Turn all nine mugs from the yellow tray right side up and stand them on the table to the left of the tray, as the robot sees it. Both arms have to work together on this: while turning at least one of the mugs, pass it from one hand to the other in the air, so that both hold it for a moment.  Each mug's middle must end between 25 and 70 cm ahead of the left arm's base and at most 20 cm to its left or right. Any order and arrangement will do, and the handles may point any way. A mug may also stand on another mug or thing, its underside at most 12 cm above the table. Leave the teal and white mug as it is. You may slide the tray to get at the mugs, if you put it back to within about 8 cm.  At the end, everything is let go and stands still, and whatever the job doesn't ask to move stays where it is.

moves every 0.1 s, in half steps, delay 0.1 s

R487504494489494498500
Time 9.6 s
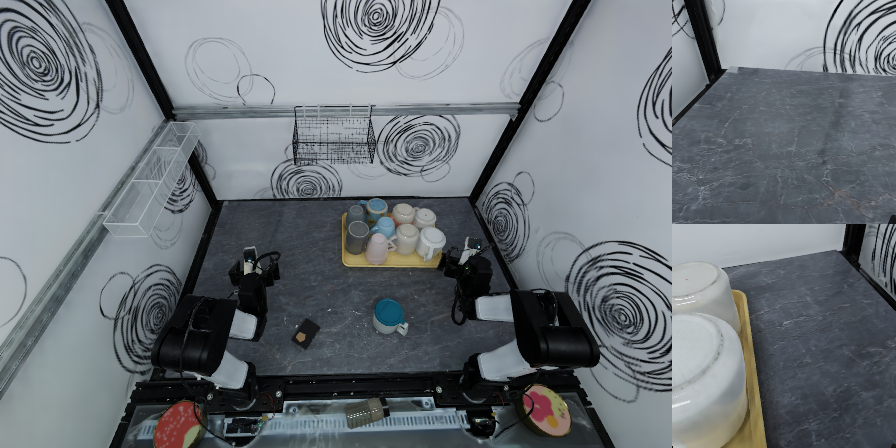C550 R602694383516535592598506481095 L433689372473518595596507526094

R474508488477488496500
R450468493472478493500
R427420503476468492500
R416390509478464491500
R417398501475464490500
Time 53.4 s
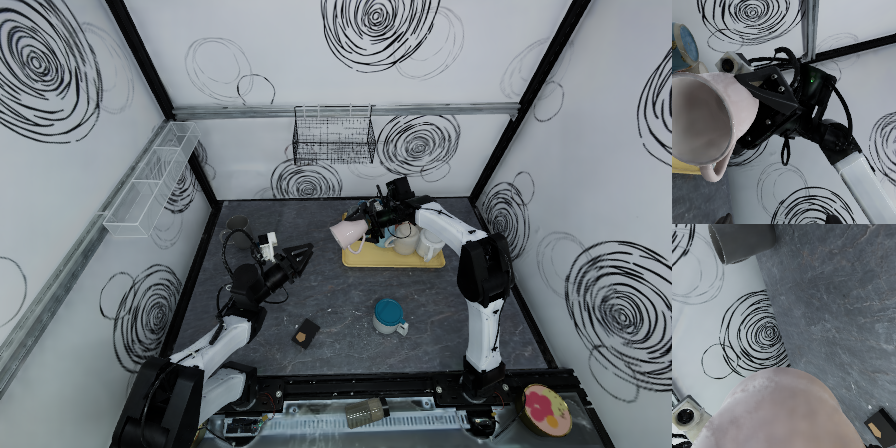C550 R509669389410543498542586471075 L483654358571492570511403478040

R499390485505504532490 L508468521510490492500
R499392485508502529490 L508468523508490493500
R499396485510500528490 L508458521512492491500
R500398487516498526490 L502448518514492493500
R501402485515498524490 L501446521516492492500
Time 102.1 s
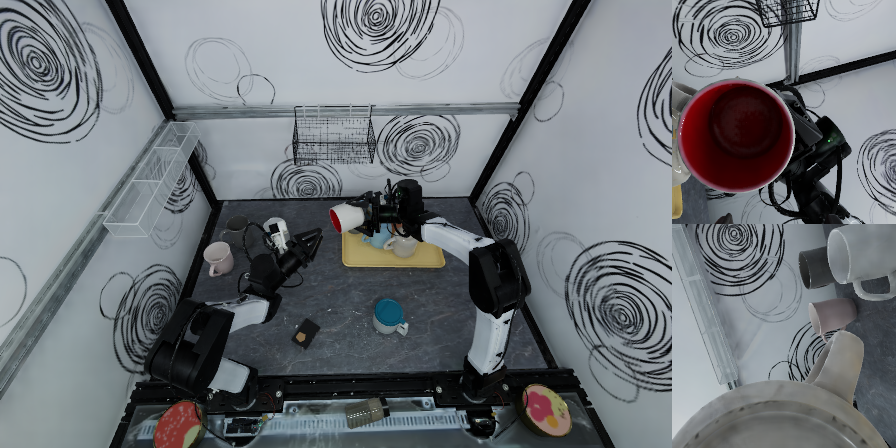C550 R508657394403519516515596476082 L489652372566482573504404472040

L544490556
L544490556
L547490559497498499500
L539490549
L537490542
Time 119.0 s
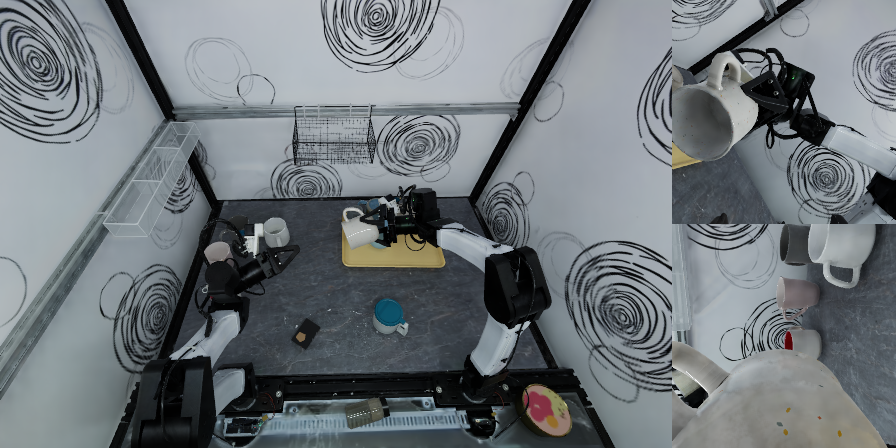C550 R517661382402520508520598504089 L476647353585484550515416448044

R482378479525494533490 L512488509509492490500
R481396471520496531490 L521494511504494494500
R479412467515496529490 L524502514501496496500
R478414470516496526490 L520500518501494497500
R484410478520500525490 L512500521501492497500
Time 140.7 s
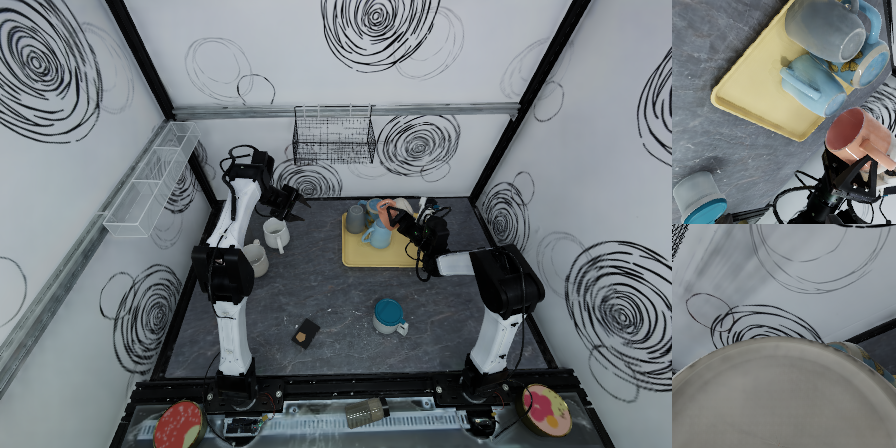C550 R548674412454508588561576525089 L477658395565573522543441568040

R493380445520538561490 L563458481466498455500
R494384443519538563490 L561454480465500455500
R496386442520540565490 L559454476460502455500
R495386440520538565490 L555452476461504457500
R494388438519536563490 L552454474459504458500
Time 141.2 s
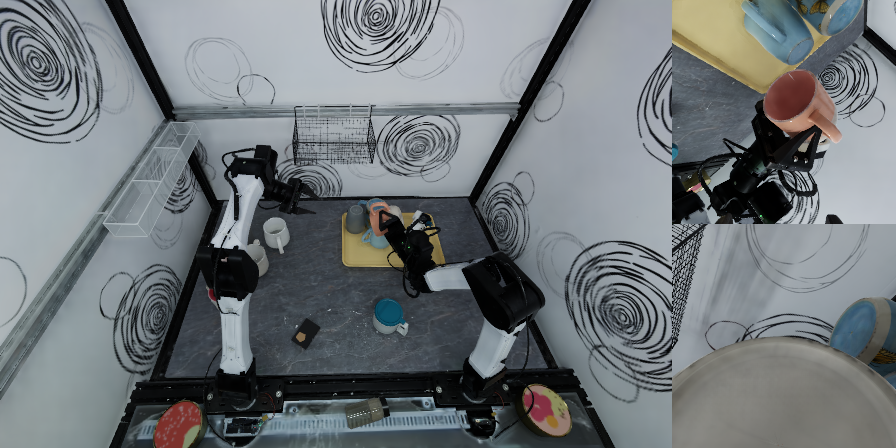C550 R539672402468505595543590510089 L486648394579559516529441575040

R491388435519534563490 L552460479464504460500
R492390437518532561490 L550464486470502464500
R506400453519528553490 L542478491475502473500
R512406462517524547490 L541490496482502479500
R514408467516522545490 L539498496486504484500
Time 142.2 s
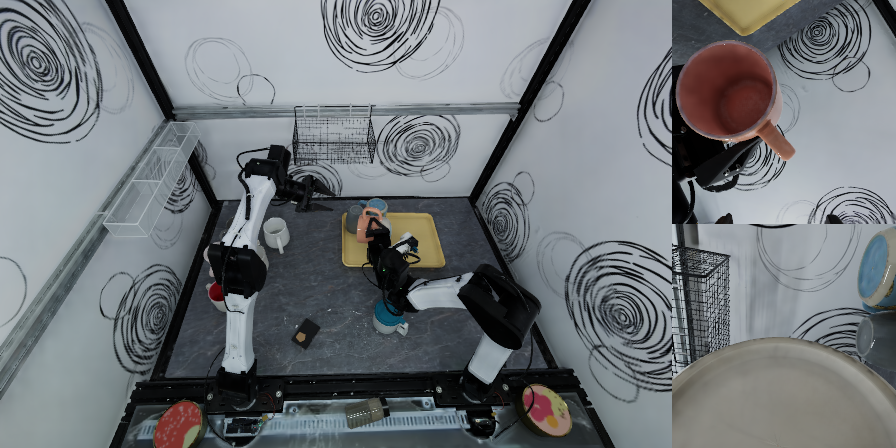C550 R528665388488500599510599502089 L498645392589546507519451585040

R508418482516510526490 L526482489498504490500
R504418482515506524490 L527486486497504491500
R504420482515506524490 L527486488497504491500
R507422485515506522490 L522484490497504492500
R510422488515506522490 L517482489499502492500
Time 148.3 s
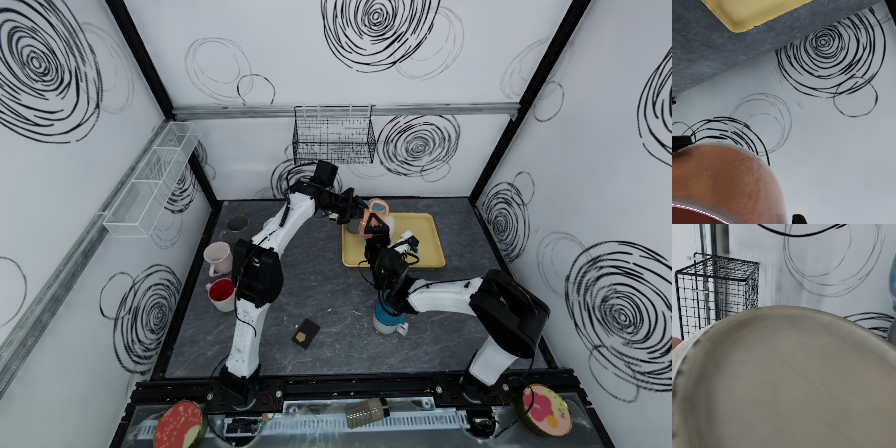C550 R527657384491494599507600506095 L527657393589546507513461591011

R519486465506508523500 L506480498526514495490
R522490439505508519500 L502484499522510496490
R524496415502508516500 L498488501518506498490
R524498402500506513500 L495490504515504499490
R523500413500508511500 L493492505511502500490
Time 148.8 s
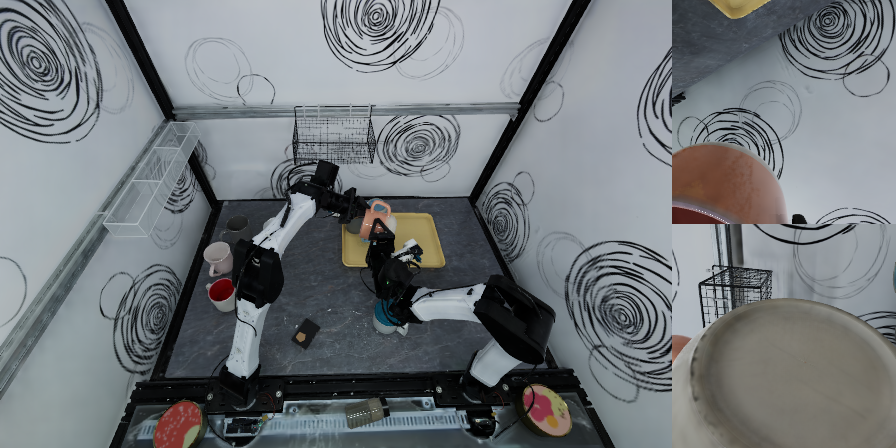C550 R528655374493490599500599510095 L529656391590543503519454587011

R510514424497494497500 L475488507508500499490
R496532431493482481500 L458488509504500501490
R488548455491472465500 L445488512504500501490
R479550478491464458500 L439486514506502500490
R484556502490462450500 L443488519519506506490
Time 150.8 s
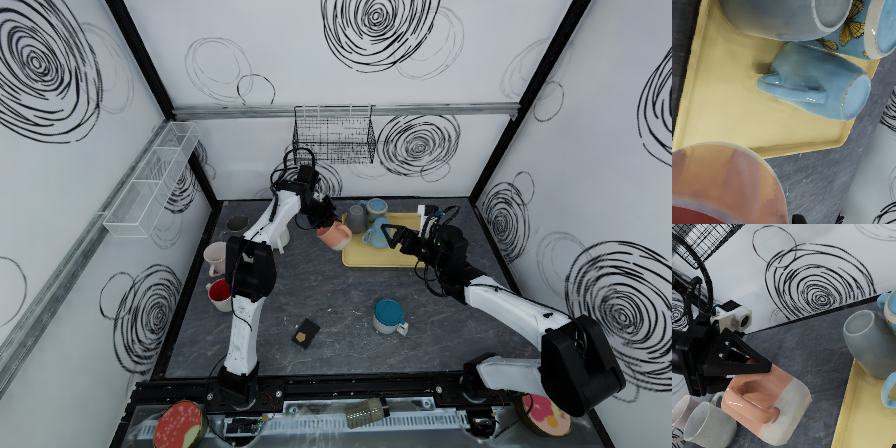C550 R539656380437520575567563539095 L501677401562575521570434527011

R521574510474468448500 L441550509527528545490
R521570510474468448500 L441552507525530546490
R521570505473468448500 L439548503524532547490
R525572504473470448500 L437544502521534546490
R530574500470470447500 L434542501519534546490
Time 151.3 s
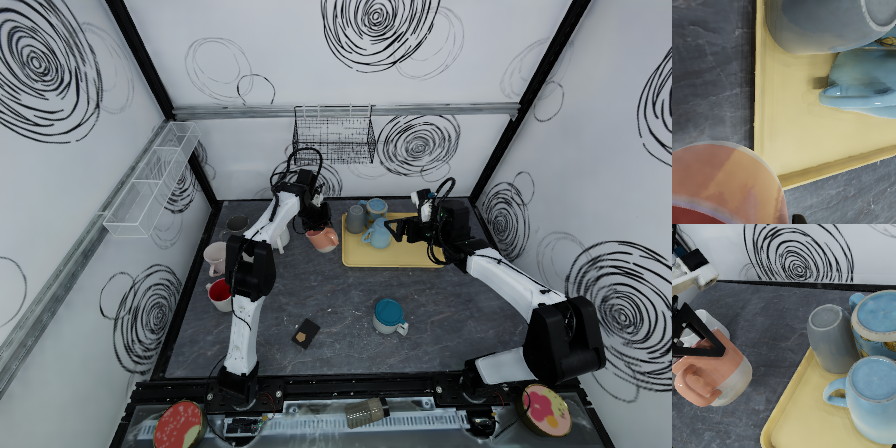C550 R544659389436540565576538552095 L494684402548585523587450502011

R531574497468472448500 L432544501517536547490
R532574495466472448500 L433544503515534548490
R533574490466472448500 L436542506515532548490
R534574488464474449500 L452546526518528544490
R538572486464476447500 L465550545520524542490
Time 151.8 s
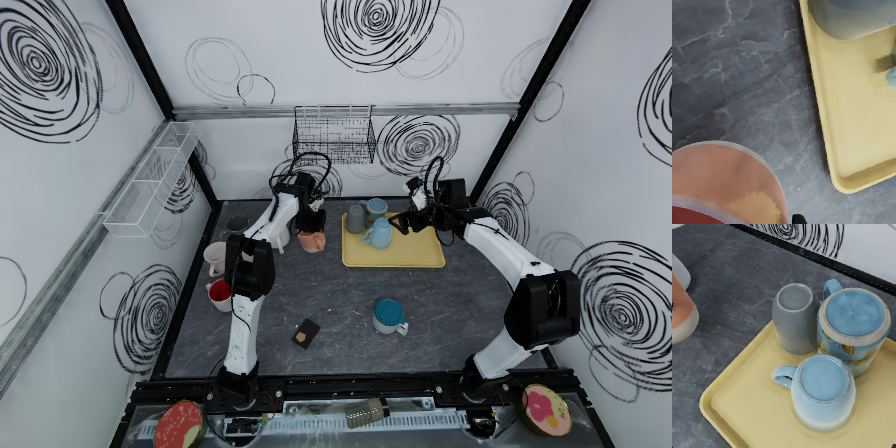C550 R548661397441560554574513566095 L486690402534591524593472477011

R538568488464478449500 L486558561521520535490
R539566486463482452500 L498552571523514528490
R535564472464490464500 L504524563524510519490
R529564474462492467500 L503514548520506514490
R525564480463494469500 L494526530512502510490
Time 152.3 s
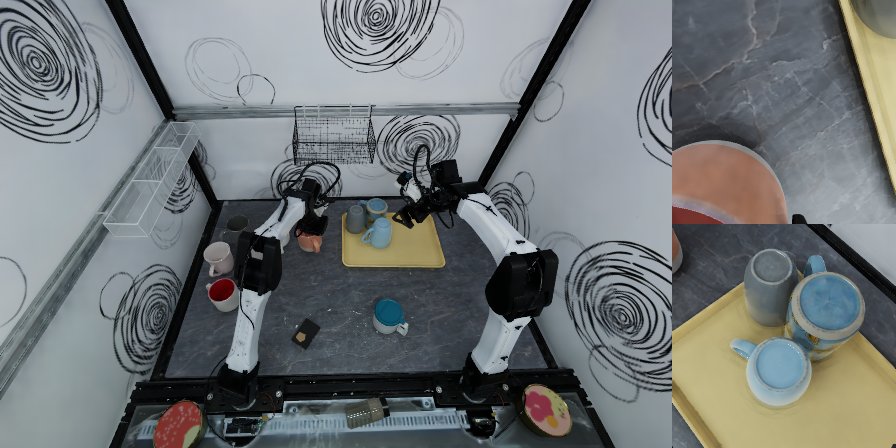C550 R552664403453576545564495577095 L485701409524593527592487464011

R515566488468498476500 L489526523508500510490
R509576478466502483500 L490526519506498511490
R505576468465504487500 L488526513503498509490
R502566470469506492500 L487526511503498509490
R498558471472506493500 L486526509502498510490
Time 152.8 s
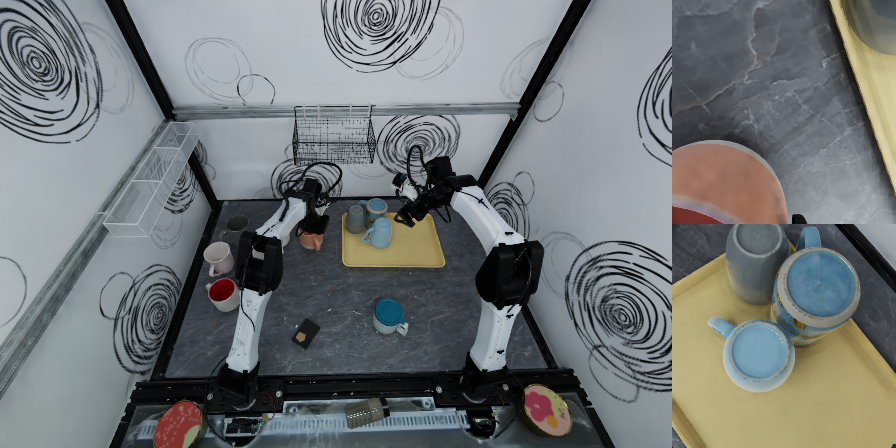C550 R554668408459581542561490579095 L485701411524593529592488463011

R497550469473506495500 L486526507502496510490
R495554470473506497500 L487526505499496509490
R496558472471508498500 L488524502498498507490
R494558472473508497500 L489522500498498505490
R495558470471508498500 L492522496495498504490
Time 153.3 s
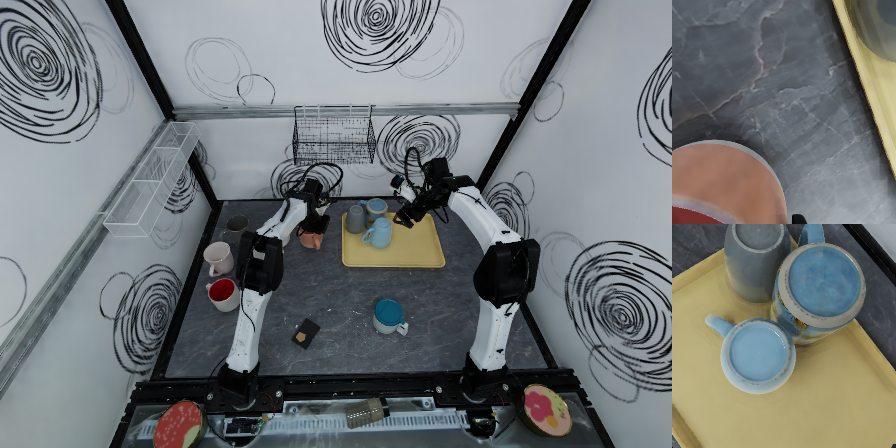C550 R553670408459582541560490580095 L485702412522592532592491463011

R497556469471508498500 L494520496
R500554466471508498500 L494520496
R500552466471508498500 L494520496
R502550465471508498500 L494520496
R502550465471510498500 L494520496
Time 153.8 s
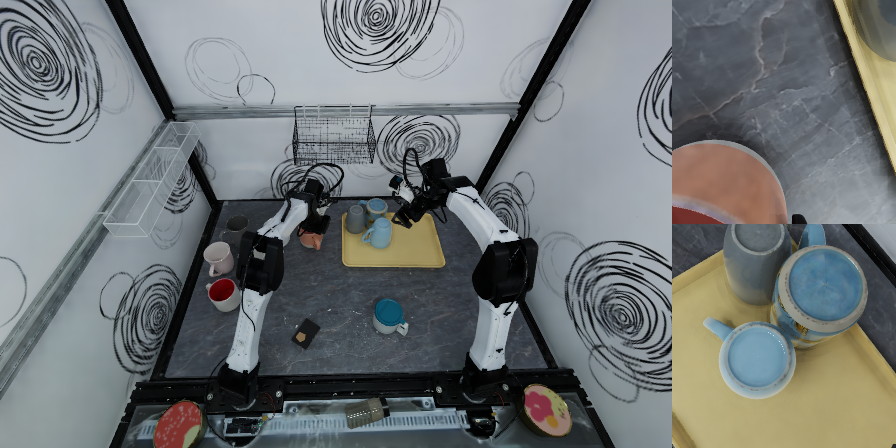C550 R552671409459582541559490580095 L485702412521592532592492462011

R502548465471508498500 L494520496
R503538467475508496500 L496520495
R505524473482506498500 L496520495
R504512482489504498500 L494520496
R503504490 L494520496
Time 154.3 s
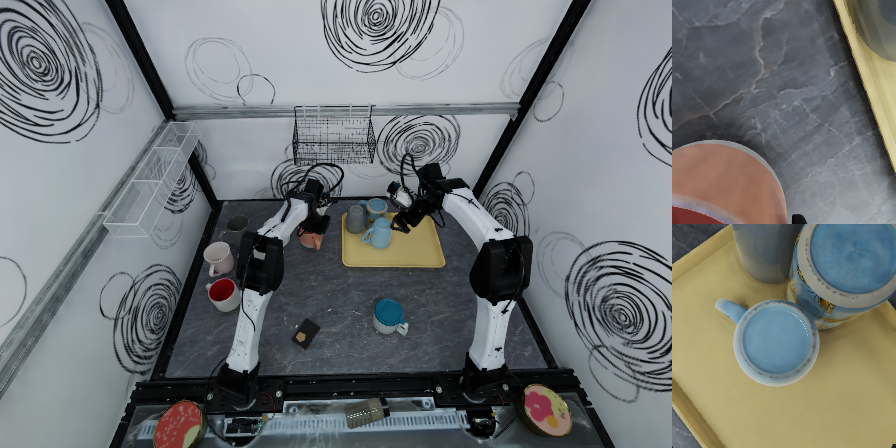C550 R552678405462587532562499578095 L485702412521592532592492462011

R501496497 L496520495
R501494502 L496520495
R499494503 L494520496
R498492505 L494520496
R498492505 L494520496
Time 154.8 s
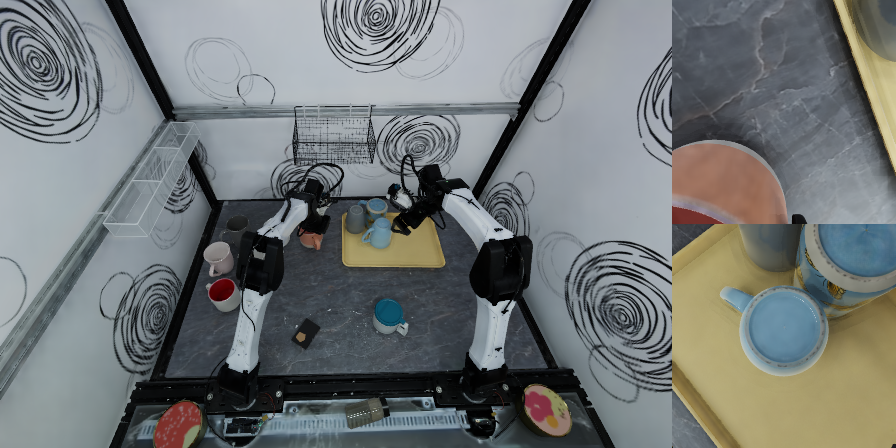C550 R552678404462587531563500578095 L485702412521592532592492462011

R499492504 L496520495
R499492504 L494520496
R499492504 L494520496
R498494505 L494520496
R499494504 L494520496
R499496503 L494520496
L494520496
L494520496
R491506512505500502500 L494516496496498501530
R485512523508500504500 L495514498496498501530
R472536534508500504500 L495508498498498501523
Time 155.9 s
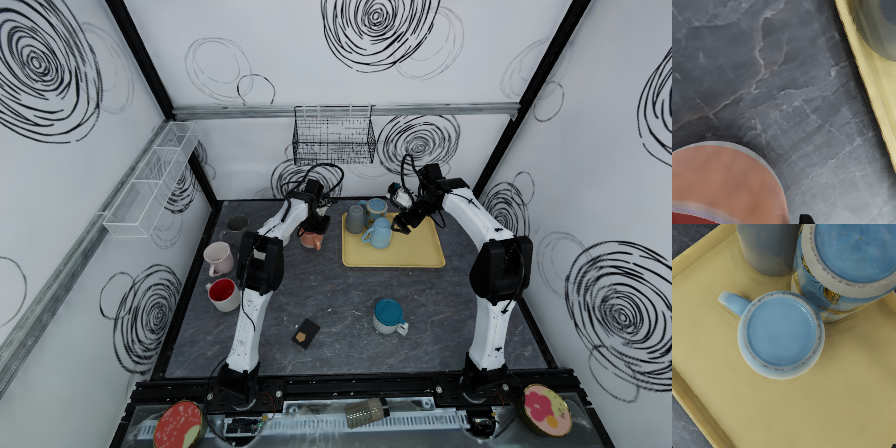C550 R552677406462586533563498578095 L485705412520593531593493463039

R461562540 L497486499
R467566533 L497474499
R470578528 L495466491500500500500
R474574527496504501500 L495458487497500499500
R479560523 L495456485
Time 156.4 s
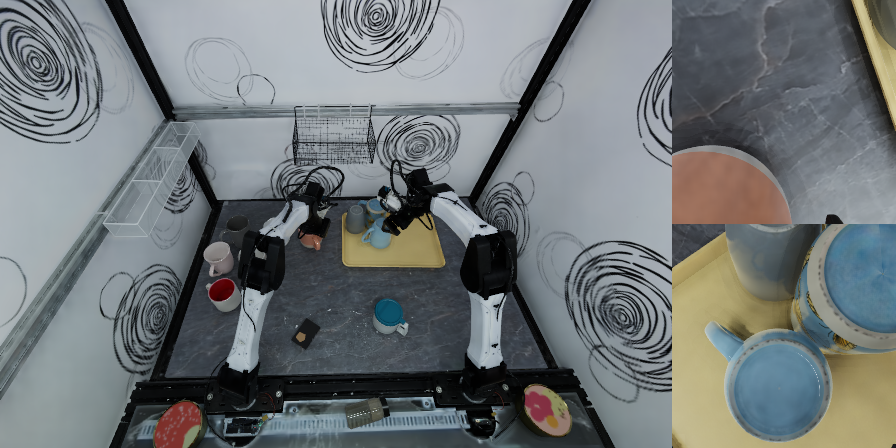C550 R545686411461586534561497579095 L485706412520593531593493463040

R477572519496502499500 L494426483
R478572516 L494404483501498497500
R483558513 L495402485
R487548511 L490408474
R492540507496504501500 L487408464
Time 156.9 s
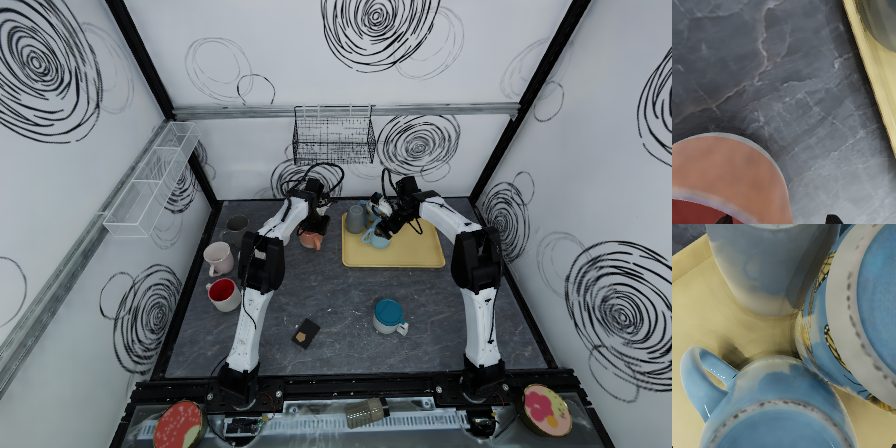C550 R541697414461586533560497580095 L484702411519594529592493463040

R494540507496504499500 L488402462508498497500
R494540502494504500500 L488402462509498497500
R494534502496504499500 L488412468509498497500
R494522502 L492426479507498495500
R497518503 L493434481507498495500
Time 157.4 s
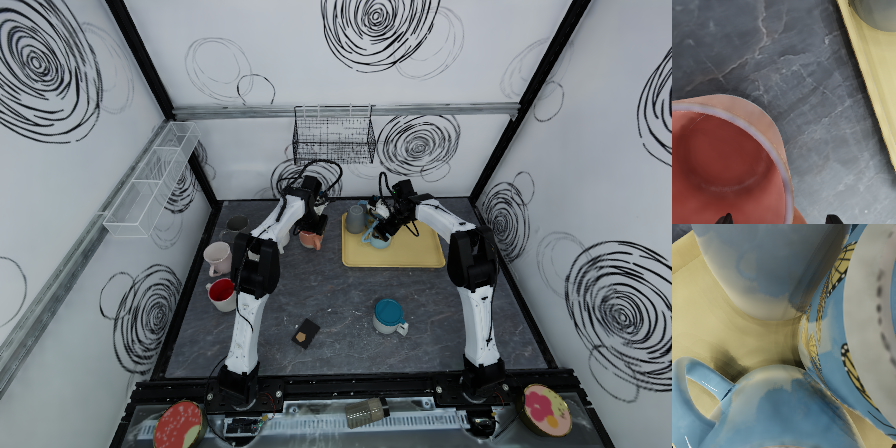C550 R539701415461586532561498579095 L483695406519594530593493463040

R499518503 L492438479505498496500
R500520500 L493434475505500496500
R500522500 L493428475507498495500
R500522500 L493428475507498495500
R499522498 L492434479507498495500
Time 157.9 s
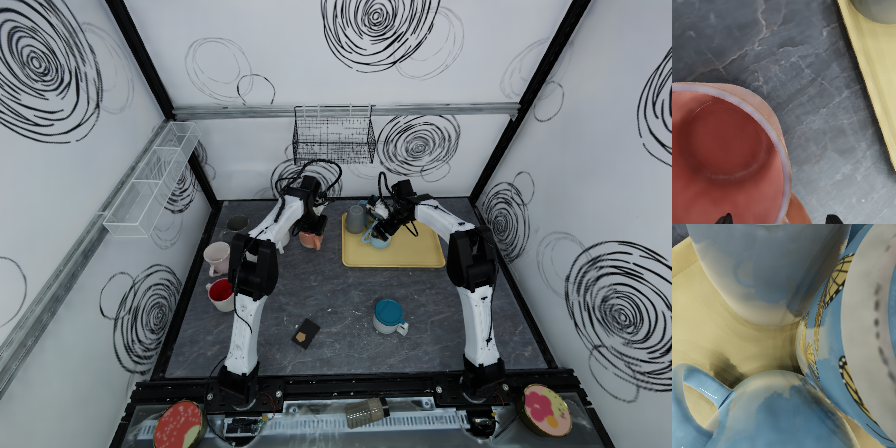C550 R539701416461586533561497579095 L482694404519594529593493463040

R499520498 L495438485507498495500
R499518498 L495444487505498496500
R499518498 L496446489505498496500
R501518497 L496444489505498496500
R501516497 L496444489505498496500
R501512497 L497446491505500496500
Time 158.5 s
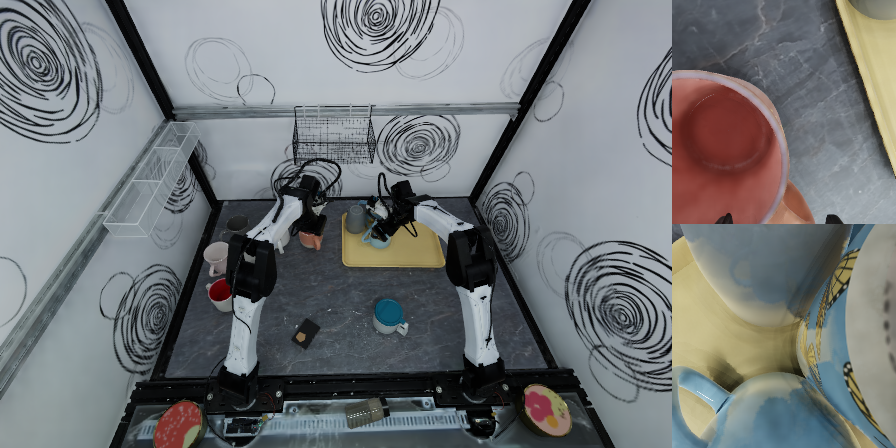C550 R539703416461586533562498579095 L481691402519594529593493463040

R501508497 L499456496507500495500
R501508496 L500472500
R501508496 L501492502
R501506496 L503504501
L503506501
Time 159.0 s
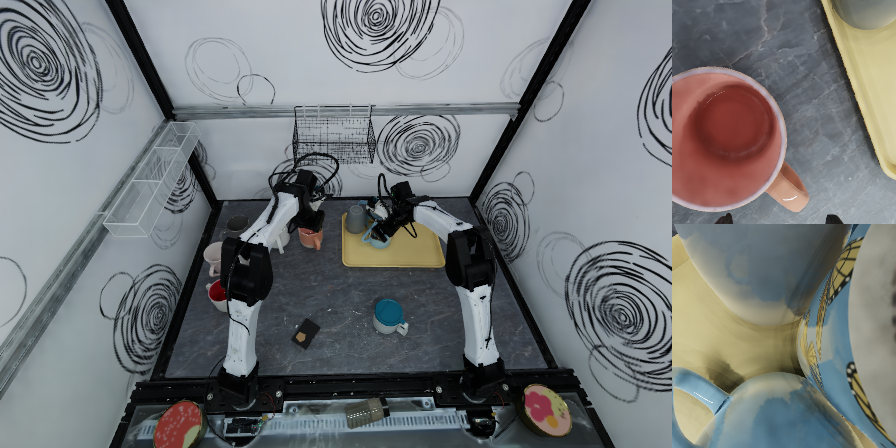C550 R539704416461586532562498578095 L481685402520592532593493463040

L503506501
L503506501
L501506502
L501506502
L501506502
L501506502
L501506502
L501506502
L501506502
L501506502
L501506502
L501506502
L501506502
R502500499498498501460 L501506502
R502500499498498501460 L501506502
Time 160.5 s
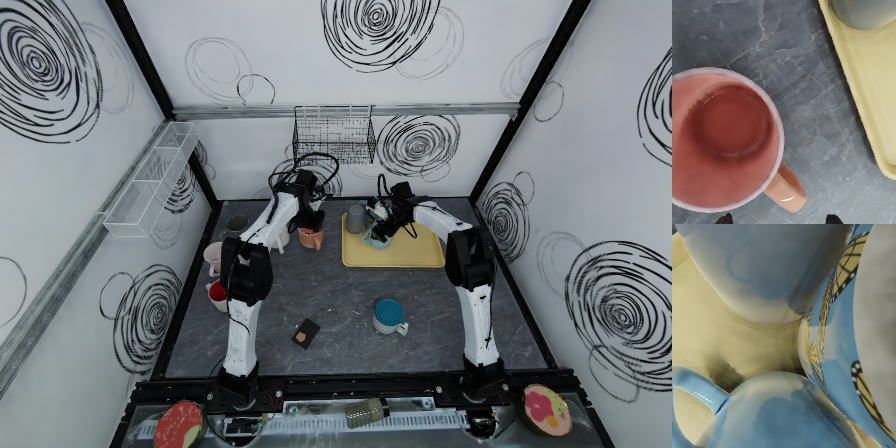C550 R539704416461586532562499578077 L481685402521592532592492463040

R502500499498498501460 L501506502
R500500500498500501460 L500506500
R500500500498500501460 L500506500
R500500500498500501460
R502498495 L503498503501500497500
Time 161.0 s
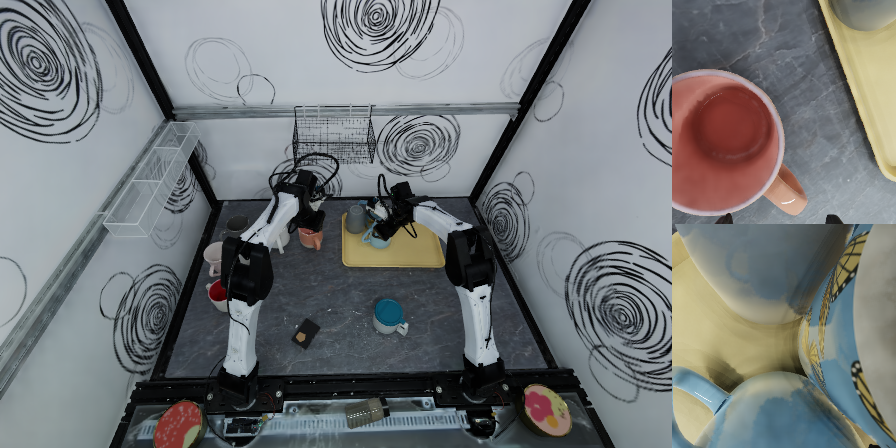C550 R539704416461586532562499578075 L481685402521592532592492463040

R503496490496500499490 L509494507504500494500
R505476479493500498490 L518478515514500480500
R505456468490500497490 L528464518522500468500
R503430463492500501490 L524452502524498461500
R496402461494502507490 L518422491528498456500
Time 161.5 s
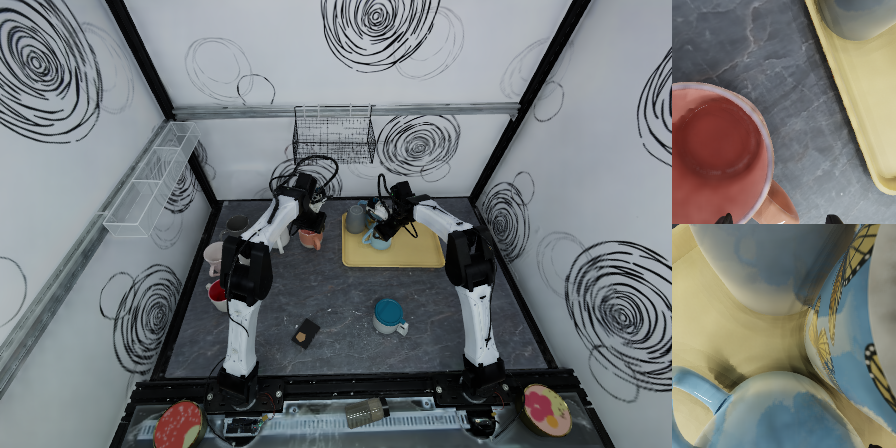C550 R539704414462588529562501579075 L483689403527590534592486463040

R493390469499502509490 L515404495530498459500
R474370471496506525490 L513400489531498457500
R456350480496510542490 L513410478528498454500
R456358491504508539490 L511434477519500465500
R455364493501510544490 L511430479520500463500
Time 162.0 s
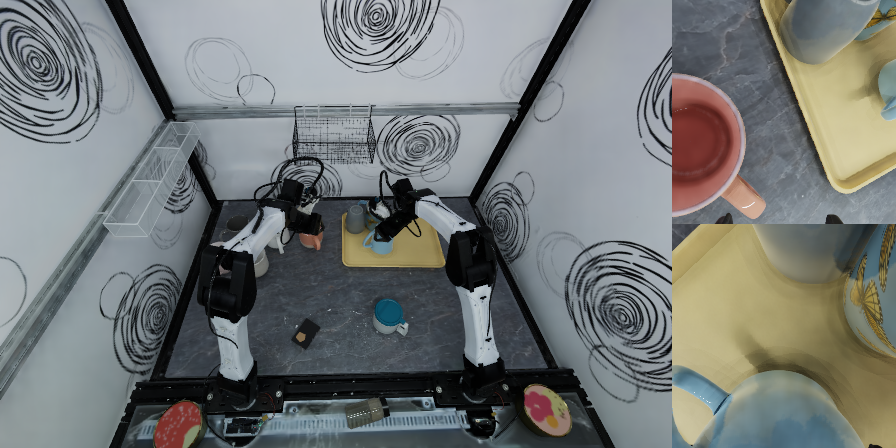C550 R538697407458589517564517575075 L483681397546578543588468464040

R457372492496512546490 L512424481524500461500
R454372489489516551490 L508424465524498455500
R449372489486516556490 L508412463527498452500
R452378490485516557490 L508404465532498448500
R454382491483516559490 L509402467534500447500
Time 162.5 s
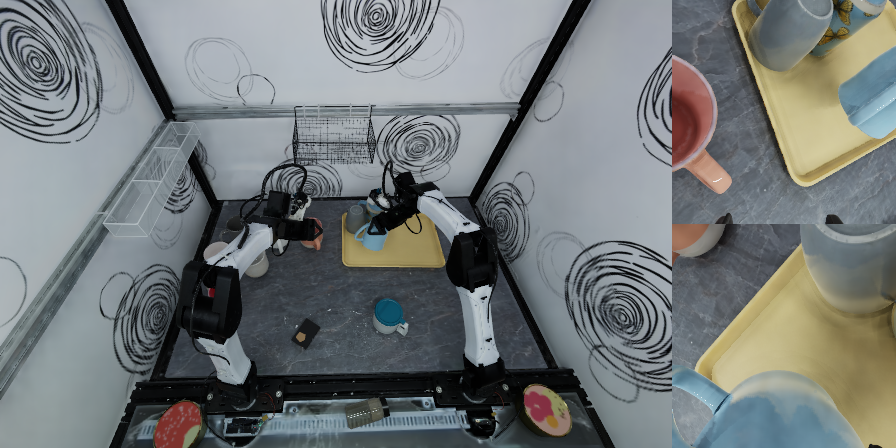C550 R531689404441580509565540565075 L483675390560562550580451465040

R454376496484516561490 L511402466534500447500
R451372499487516562490 L509400467534500447500
R449368501489514564490 L510398462536500446500
R451366499490514565490 L506396459536500446500
R451360494491512567490 L505394456538500446500
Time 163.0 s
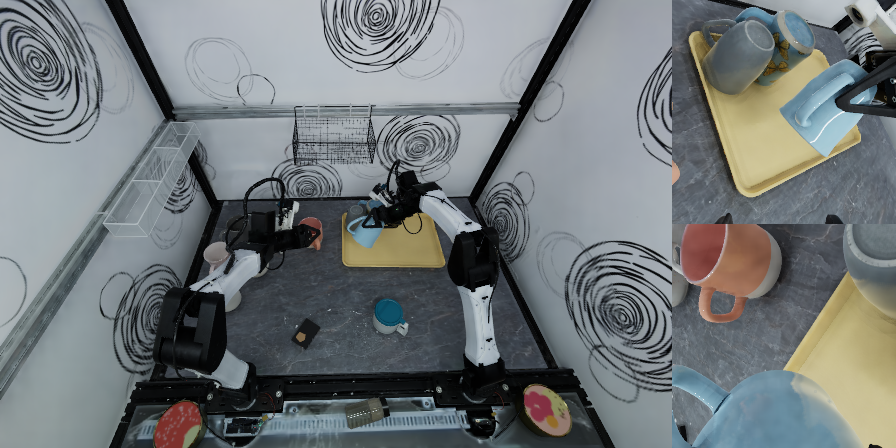C550 R525683403424565505559567545075 L483668382572537559565433463040

R453348494495512568490 L502390452538502448500
R463352499505506556490 L503404467533502462500
R463342499511504558490 L500404464535502462500
R472356500517500547490 L501420474530502472500
R469354492512500551490 L498426458529500468500
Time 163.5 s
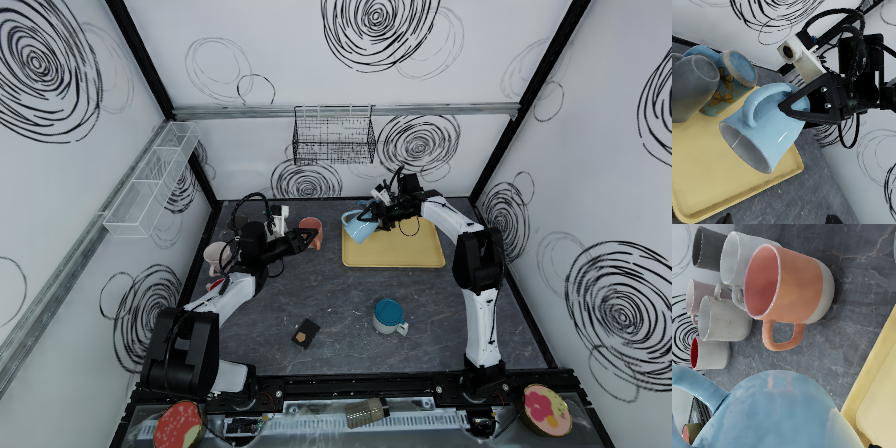C550 R520677403413548506548583529075 L483659376576514563549425457040

R469350484507500555490 L495426453529498464500
R467346474504502558490 L493428441529498457500
R475352477512498549490 L494432455526498467500
R477356485523494539490 L495434474524498478500
R477360477519494540490 L495444474522496479500
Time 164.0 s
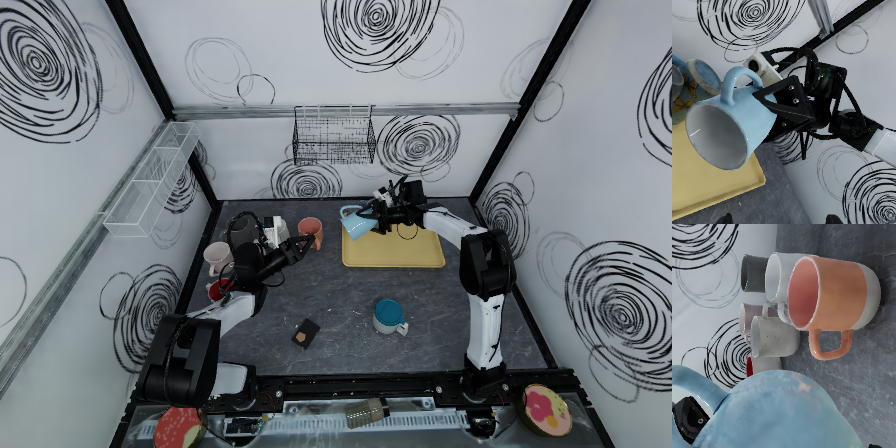C550 R517672402406532510533594513075 L482656370576496564535419453040

R475368460509498543490 L496468465514494476500
R473380448499498545490 L507488474507494478500
R470378453503498544490 L517486489505496483500
R475374462509498542490 L520482503506496487500
R486372473519498534490 L510482505507494491500
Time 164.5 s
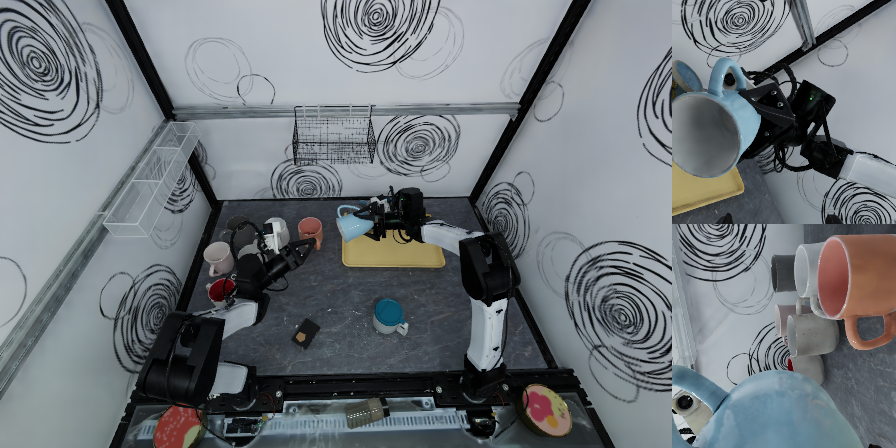C550 R513672397402518511517598492075 L484657367575489565527415455040

R492374477526498529490 L508476505509494495500
R494376479530498523490 L508470505511496496500
R493386475529498521490 L512468509511498496500
R493394475528496519490 L515466512511498496500
R491400476528498519490 L515462512514498497500
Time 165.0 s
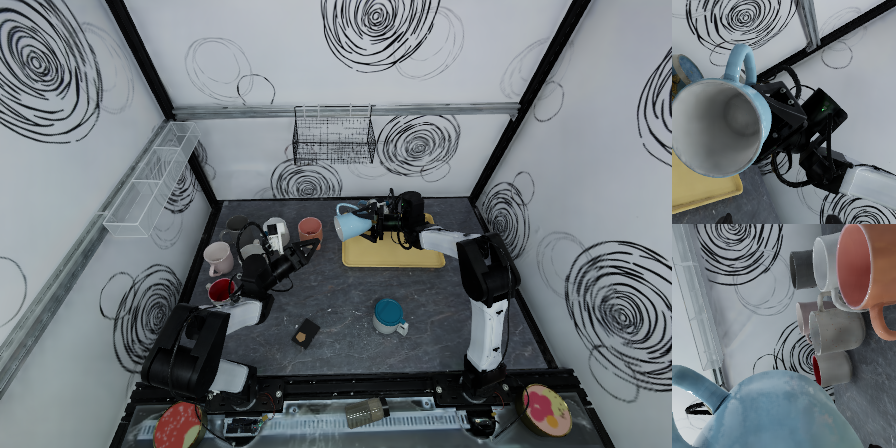C550 R512669396401513512511598486075 L486658368574490566526414457040

R494400479530498517490 L514460508514498497500
R495402481531498516490 L509464507514498497500
R498400484533498515490 L507466506514498497500
R499400485535500515490 L504468505514498497500
R499402485535500515490 L503464503514498497500
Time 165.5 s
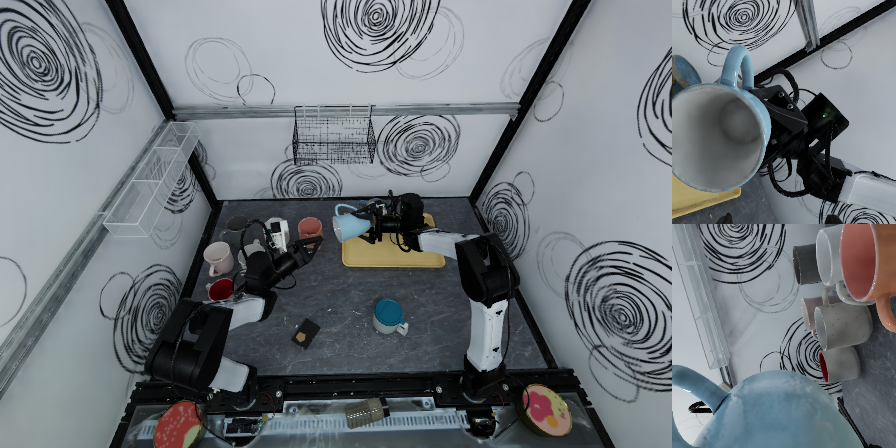C550 R511669395401511511509598483075 L488658369575490566526413457040

R499402485535498515490 L503460501516498496500
R500406487535500513490 L503460501516498496500
R501420491530500512490 L502460499516498496500
R501446496522500509490 L502466499514498497500
R500476500512500504490 L499476498510498498500
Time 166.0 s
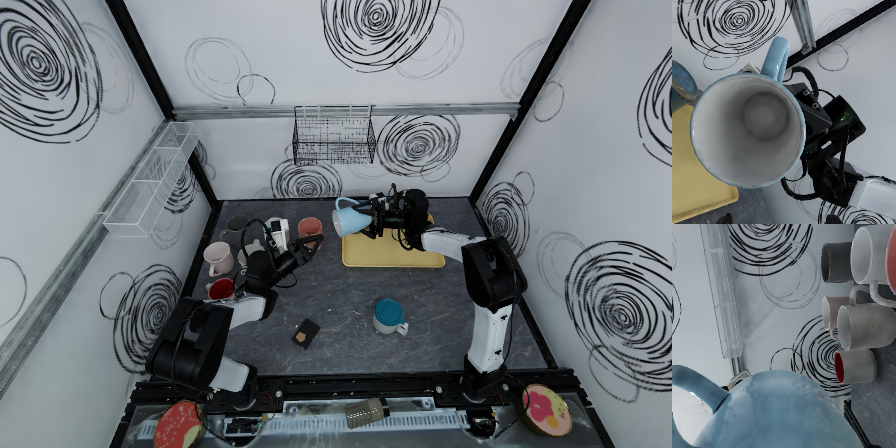C550 R511658393401505512504600494075 L488656370574487566525414455040

L499484498506498500500
R499508503 L499490498
R499508503 L499492498
R499506503 L499494498
R499506503
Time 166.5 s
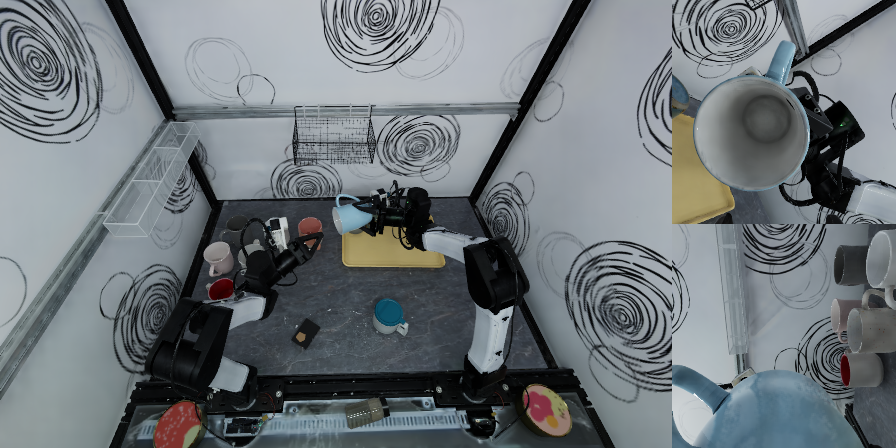C550 R511656393401503512502600498075 L488654370573484566525416452040

R499506503
R499506503
R499506503
R499506503
R499506503
R499506504
R501506504
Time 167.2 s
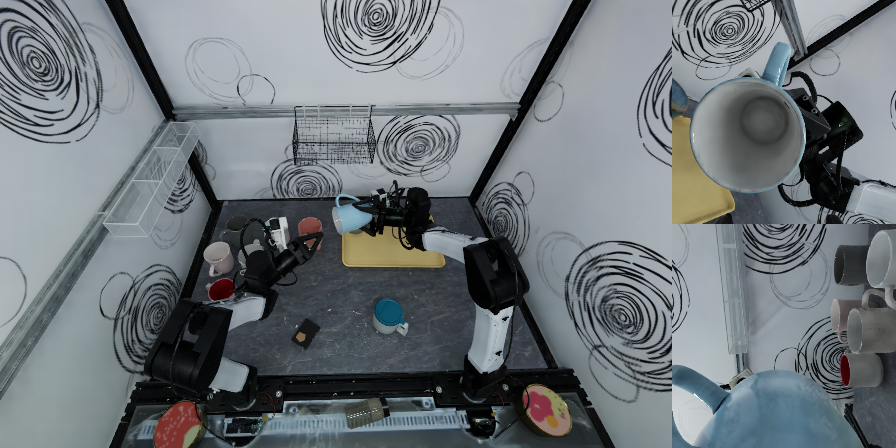C550 R511656393401503512503600498075 L488653370573484566525416452040

R499506504
R499506503
R501506502
R501504502
R501504502
R501504502
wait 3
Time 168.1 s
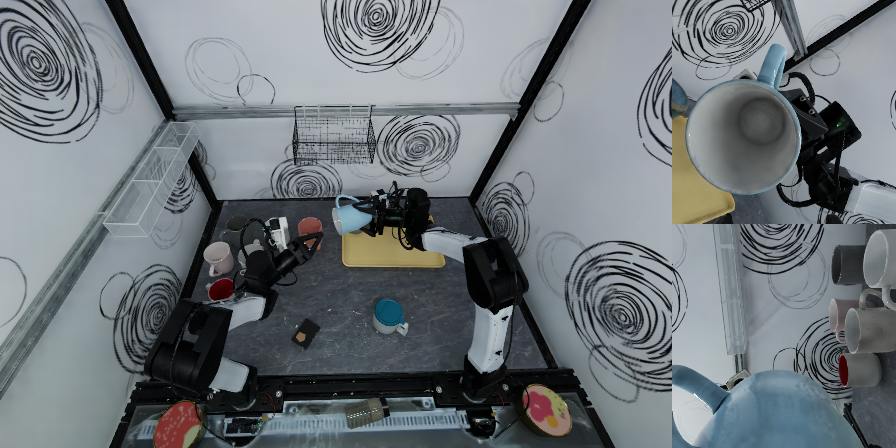C550 R511657393401503512503600498075 L488653370573484566525416452040

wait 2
L508498510497498499500
L516496522
L537490538
L552494554496496499500
L546508549492496501500
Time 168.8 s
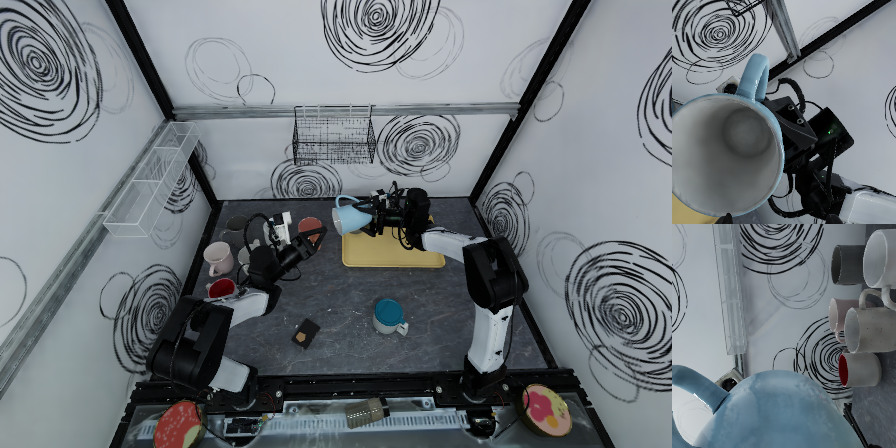C550 R511657393401503512503600497075 L494649373574482565524417449040

L546512551492494503500
L550512556492496503500
L540514545492496503500
L536516540494496502500
L530518536494496502500
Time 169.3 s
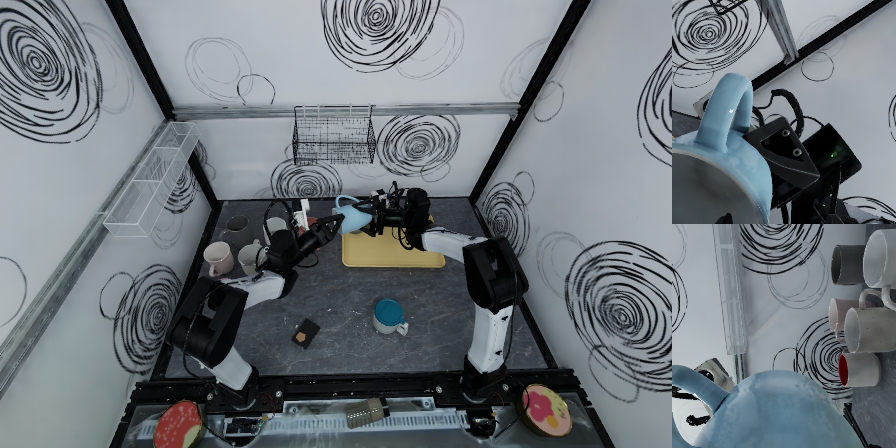C550 R511657393401503512503600497075 L504646381574482565523416450040

L529514534
L522514526497500503500
L510518516
L504522511
L503522509496498501460
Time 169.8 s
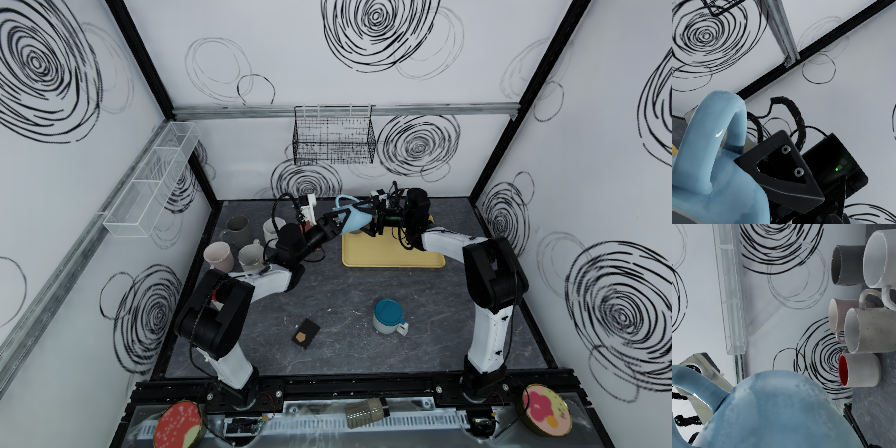C550 R511657393401503512503600497075 L508645384574482564523417450040

L503522508496498501460
L503510503500500500483
R500504500 L503506501503502501491
R500504500 L503506501503502501491
R500504500 L503504501503500501491
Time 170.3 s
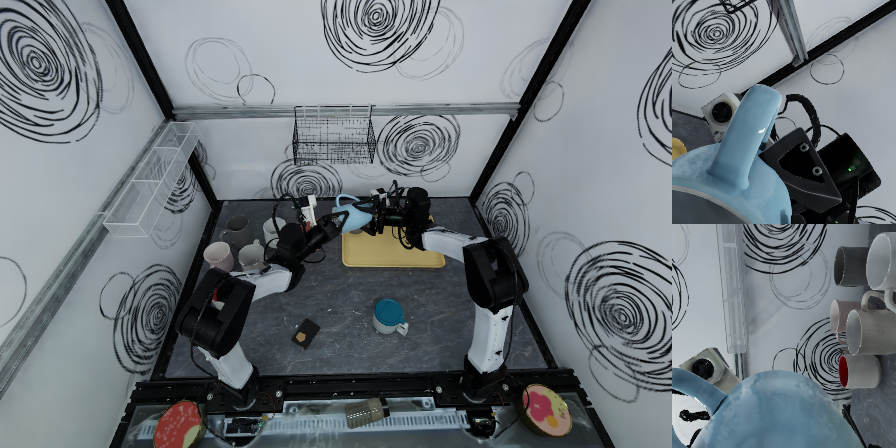C550 R511656393401503512503600500075 L507647385574484566524415453010

R499504498 L503504501
hold
R499504498496500501521
R499504498496500501521
R499504498496500501519
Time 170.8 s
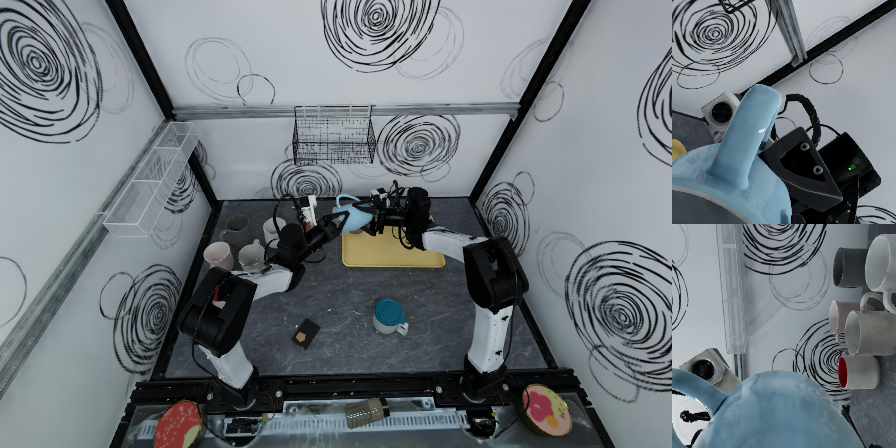C550 R511656393401503512502600498094 L508649386574486566526416453010

R499506498 L497488497
R499504496 L497488497
R499504496 L497488497
R499504496 L497488497
R502504493504496499500 L496488495
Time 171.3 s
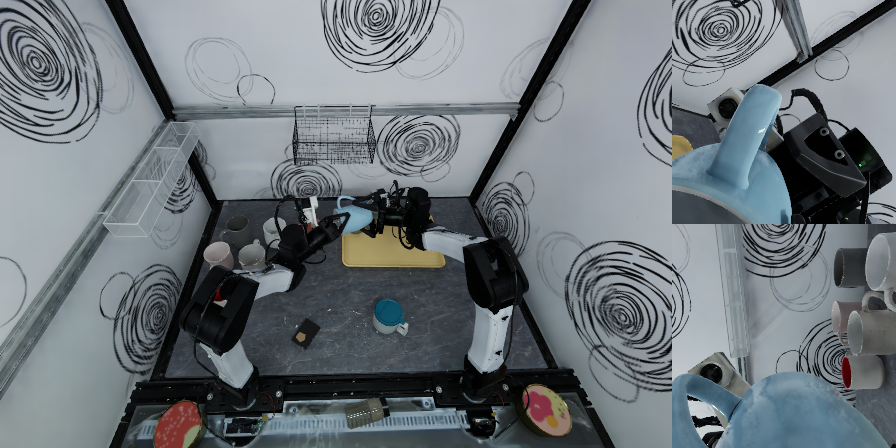C550 R511656393401502513502600497095 L508650386574486566526416452010

R505502492504496499500 L495488493
R532502484504492499500 L485488488501504497491
R560502478504490499500 L477488483
R584506480509494497500 L465500474499504504491
R601500491518500496500 L457502471499504509491
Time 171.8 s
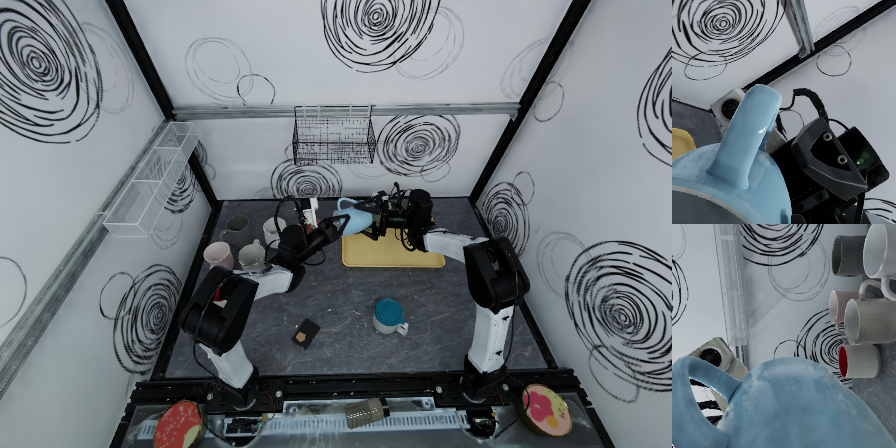C550 R516659391400503508503600497095 L507652384575489565526415454010

R579494495519500495500 L461496476502504510491
R563502503529498492500 L463512473499504522491
R553518510535498485500 L463526469497504533491
R550532520540498481500 L451540460492504543491
R551534530544498480500 L445548460489504551491
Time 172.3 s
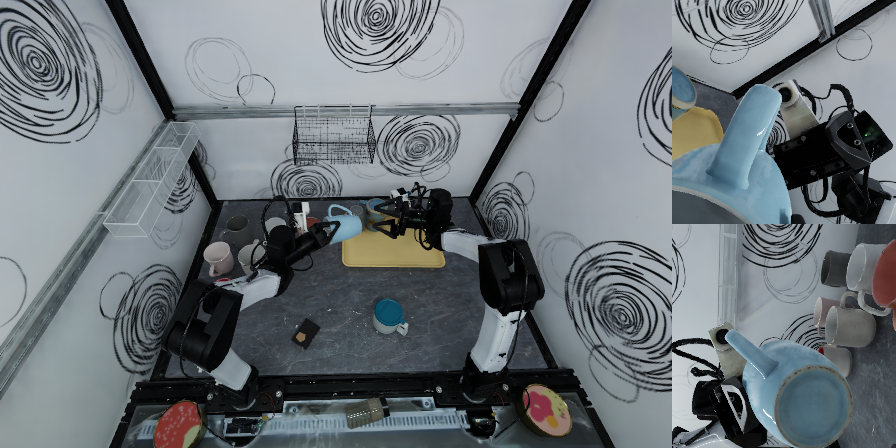C550 R529659393401505510507598518095 L499655380577502564537417458010

R556544537545500477500 L443556459484502555491
R554562536542498474500 L443566459480504556491
R552576532537498474500 L444566459478504555491
R553580528537496474500 L443556461478504555491
R554576525537496474500 L441544462479504554491
